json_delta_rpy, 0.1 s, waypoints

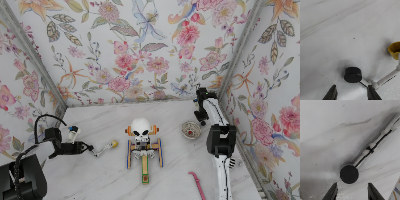R 524 -386 53, 13 -24 -96, 18 -95 26, 42. L 388 335 51, 43 -48 -76, -23 -88 43, 44. Camera -60 -28 866, 70 -3 -72, -6 -100 -2

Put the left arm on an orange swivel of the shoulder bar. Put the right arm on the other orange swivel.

{"right": {"position": {"x": -3.4, "y": 2.5, "z": -10.7}, "rotation": {"roll": 1.1, "pitch": 0.7, "yaw": 0.9}}, "left": {"position": {"x": -1.4, "y": -4.5, "z": -11.3}, "rotation": {"roll": -0.8, "pitch": 1.5, "yaw": 0.0}, "grip": 0.48}}
